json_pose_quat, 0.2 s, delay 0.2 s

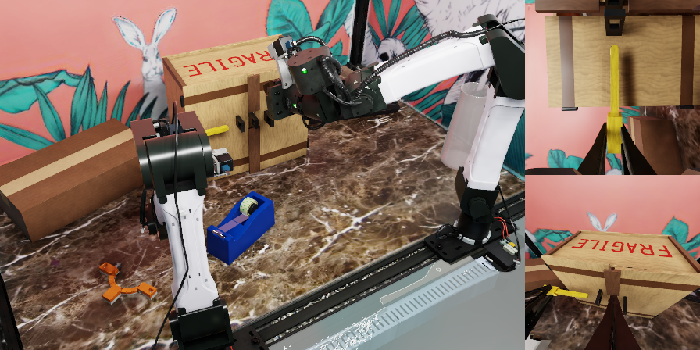R 357 -28 247, 96 7 -27, 7 -100 -1, 0. L 411 153 152, 86 -51 -1, -1 1 -100, 17. Camera -474 480 797, 67 -40 -62, -51 -86 0
{"right": {"position": [0.357, -0.028, 0.247], "rotation": [0.025, -0.796, -0.026, -0.605], "gripper": 0.000}, "left": {"position": [0.411, 0.153, 0.152], "rotation": [0.348, -0.351, 0.620, -0.610], "gripper": 0.017}}

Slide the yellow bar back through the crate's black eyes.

{"right": {"position": [0.374, -0.022, 0.243], "rotation": [0.031, -0.794, -0.031, -0.606]}, "left": {"position": [0.410, 0.150, 0.151], "rotation": [0.347, -0.352, 0.619, -0.610], "gripper": 0.003}}
